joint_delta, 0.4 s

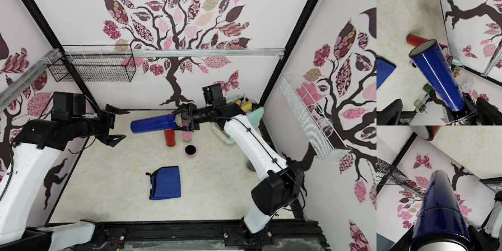R joints 23 99 100 -41 -52 111, 357 -14 333, 14 91 -40, -83 -11 -54, 63. L joints -9 77 95 -60 24 -81, 326 179 351, 59 -51 -63, 59 -25 76, 90. Camera -58 -56 798, 64 -1 -77, -2 -100 0

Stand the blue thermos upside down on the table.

R500497505505490494459 L513503441554571245501
